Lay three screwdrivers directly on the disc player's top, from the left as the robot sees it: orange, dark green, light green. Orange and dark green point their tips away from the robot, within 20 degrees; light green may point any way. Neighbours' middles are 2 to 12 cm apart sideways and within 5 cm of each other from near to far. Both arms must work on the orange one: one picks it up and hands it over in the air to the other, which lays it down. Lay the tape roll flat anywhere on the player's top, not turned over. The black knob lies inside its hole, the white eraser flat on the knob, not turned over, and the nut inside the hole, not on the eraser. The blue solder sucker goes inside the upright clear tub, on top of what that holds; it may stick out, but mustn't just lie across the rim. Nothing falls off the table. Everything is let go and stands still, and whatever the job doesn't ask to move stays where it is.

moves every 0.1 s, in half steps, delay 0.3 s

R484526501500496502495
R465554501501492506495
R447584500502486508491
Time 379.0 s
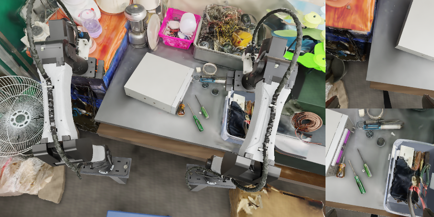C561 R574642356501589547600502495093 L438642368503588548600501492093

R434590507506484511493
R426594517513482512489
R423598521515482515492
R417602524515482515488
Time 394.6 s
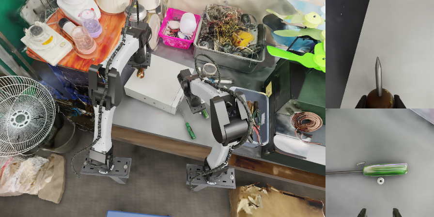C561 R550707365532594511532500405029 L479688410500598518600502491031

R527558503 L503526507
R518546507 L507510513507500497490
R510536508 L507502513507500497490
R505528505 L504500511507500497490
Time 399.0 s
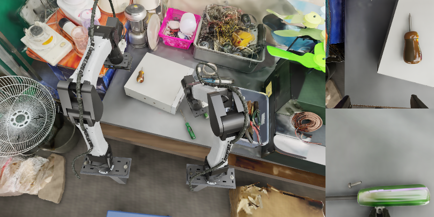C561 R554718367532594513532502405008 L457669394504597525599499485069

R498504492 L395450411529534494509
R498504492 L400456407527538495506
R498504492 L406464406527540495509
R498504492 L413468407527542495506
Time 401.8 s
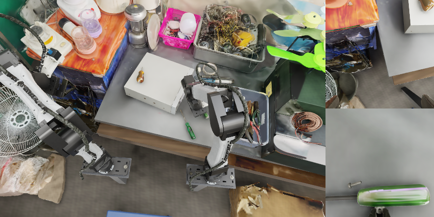C561 R554718367532594513532502405008 L411651361524583551590499457092

R454366544513456506500
R435372551513436506500
R421398544509422504500
R417414545507414503500
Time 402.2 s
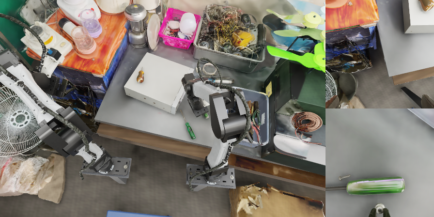C561 R553709366531594509538497407008 L411651361524583551591499458092

R417422547509412504500
R415420553513412506500
R411420558516410507500
R408422559516408509500
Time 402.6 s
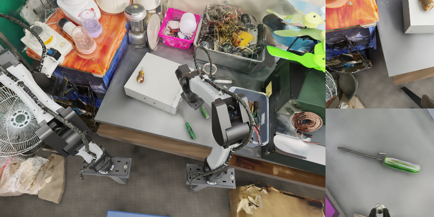C561 R543700369525595517570495428008 L411651361524583551591499458092

R406428559516408511500
R402436560516408511500
R400446560516408511500
R398456561516406511500
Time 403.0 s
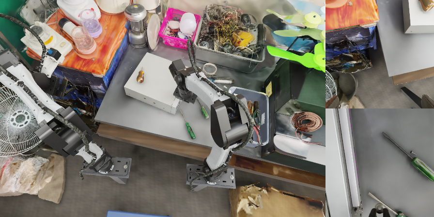C561 R534695372515596523591495458008 L411651361524583551591499458092

R396462561516406511500
R394462562517406513500
R400468560519414513500
R407476555519424515500
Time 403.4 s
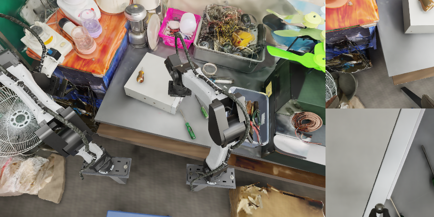C561 R523692376502597524600498499008 L411651361524583551591499458092

R427490545519444513500
R440498538519462513500
R452494538521476512500
R459496532521486512500
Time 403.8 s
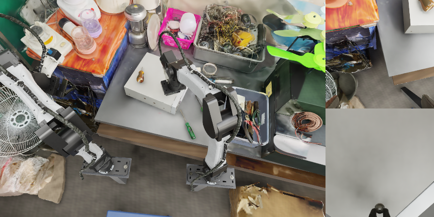C561 R514695380490597520592501538008 L411651361524583551591499458092

R463494530519490513500
R466496525514492511500
R469498518512492508500
R469500518510492508500
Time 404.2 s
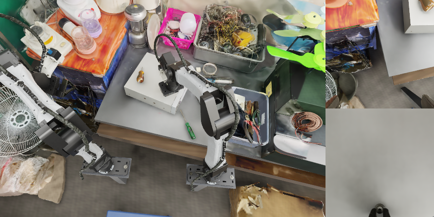C561 R512697382487597523590501544008 L411651361524583551591499458092

R471502518510494508500
R471504518510494508500
R471504516510494508500
R471504516508494509500
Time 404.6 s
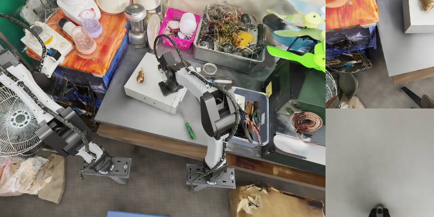C561 R511697383486596524589501545008 L411651361524583551591499458092

R471504516507494507500
R471504516507494507500
R471504516507494507500
R471504516507494507500
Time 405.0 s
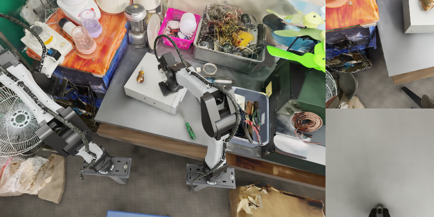C561 R511697383486596525589501545008 L411651361524583551591499458092

R471504516507494507514
R471504516507494507512
R472504514507494507507
R472506512505494507500
R472504512505494507500
R472504512505494507500
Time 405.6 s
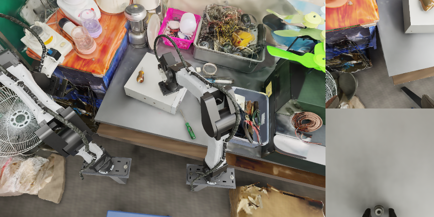C561 R511697384486596526589501545020 L411651361524583551591499458092

R472504512505494507500
R472504512505494507500
R472504512505494507500
R472504512505494507500
R474504511505494507500
R471504510505494507500
R474504511505494507500
R472504512505494507500
R472504512505494507500
R474504511505494507500
R474504511505494507500
R474504511505494507500
R472504512505494507500
R472496512505494507500
R472488512505494507500
R474470511505494507500
R474452511505494507500
R488418513507502507500
R505386517511510506500
R556398528519536504508
R603424535527558503508
R644456537531576502511
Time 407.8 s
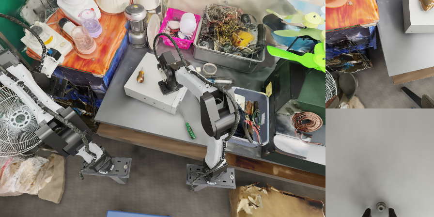C561 R511695383486596524589502545020 L411651361524583550591499458092

R656470545536584499507
R646482557542584498509
R639486565548582497506
R638492569550580496509
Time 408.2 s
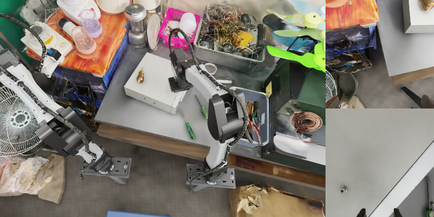C561 R530693383497596528599498516034 L411651361524583550591499458092

R638494571552580496506
R635494576554578494508
R633502576552576494506
R610502570546564493506
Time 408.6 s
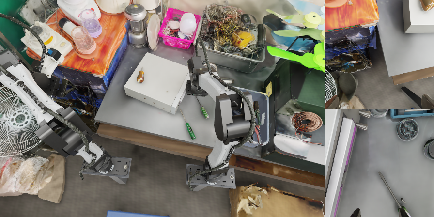C561 R553703386515593533597493476045 L411651361524583550591499458092

R590498562539552492500
R553476555535534493500
R530460551531520494500
R517456544527512495500
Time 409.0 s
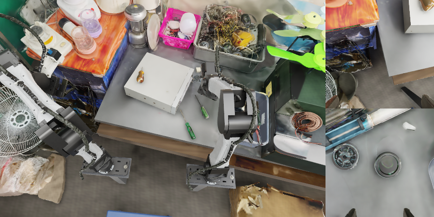C561 R571711390530589536584494446053 L411651361524583550591499458092

R514458538524508495500
R513460534520508496500
R512460532520508496500
R512462528518506497500
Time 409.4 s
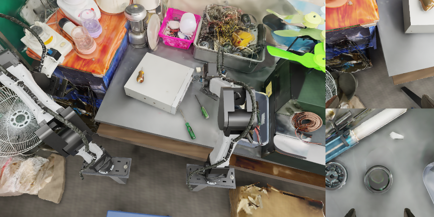C561 R573711392533586539580496441053 L411651361524583550591499458092

R509466527514504497500
R504470522512502498500
R501474516508500498500
R499484506
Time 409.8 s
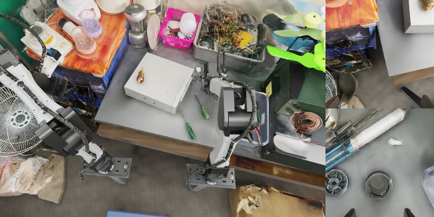C561 R574710394535584541579498439053 L411651361524583550591499458092

R498490500
R498492498
R498496498
hold
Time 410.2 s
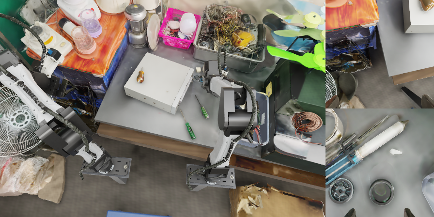C561 R575707396536582544578499438053 L411651361524583550591499458092

hold
hold
hold
hold
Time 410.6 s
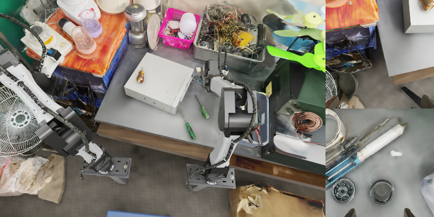C561 R575706396536582545578500438053 L411651361524583550591499458092

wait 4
R505520505
R513540512
R515554513
R514566509
R509566502
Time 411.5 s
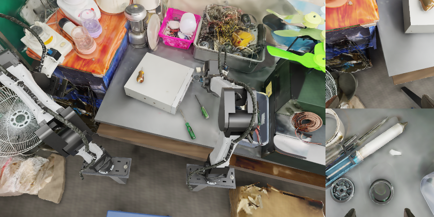C561 R575706397536582545578500438053 L411651361524583550591499458092

R502560498
R501552496
R501550494
R500548490
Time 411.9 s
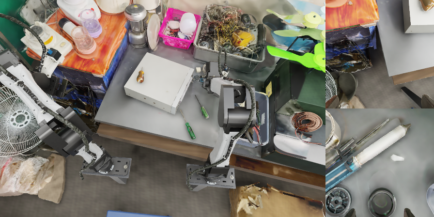C561 R577710398537581546578500438053 L411651361524583550591499458092

R500546488494500503500
R500546488494500503500
R500546488493500503500
R500544488493500503500
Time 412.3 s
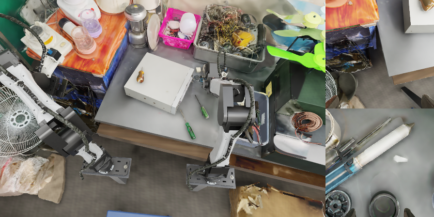C561 R577712399537580547578500438053 L411651361524583550591499458092

R501544485493500503500
R499540486493500503500
R501540485493500503500
R501540485493500503495
